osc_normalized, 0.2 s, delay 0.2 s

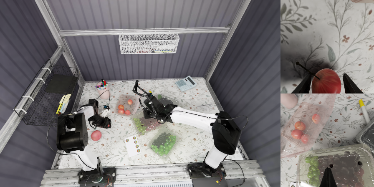R 330 10 138, 58 31 -76, 25 -95 -20, 0. L 298 293 23, 9 -26 -96, -32 -92 22, 56. Camera -127 64 870, 64 -2 -77, -4 -100 -1

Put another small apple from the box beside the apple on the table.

[0.000, 0.000, 0.000, 0.000, 0.000, 0.000, 1.00, 0.008, 0.027, 0.219, -0.032, 0.004, 0.084, -0.22]
